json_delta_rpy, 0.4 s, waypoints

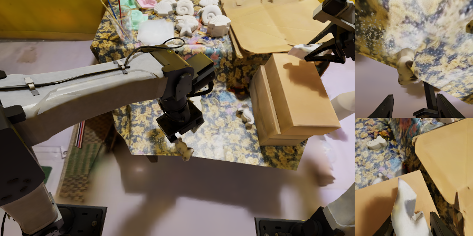R 446 -333 204, 22 59 -77, 95 -32 3, 43. L 238 -5 82, -17 -17 -97, 60 -80 4, 56. Camera 59 -9 551, 44 5 -90, 6 -100 -3

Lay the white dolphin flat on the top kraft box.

{"right": {"position": {"x": -0.2, "y": 4.6, "z": -28.6}, "rotation": {"roll": 1.0, "pitch": 2.2, "yaw": 0.6}, "grip": 0.41}, "left": {"position": {"x": -7.0, "y": 9.1, "z": -12.0}, "rotation": {"roll": 1.3, "pitch": 3.0, "yaw": 1.2}}}
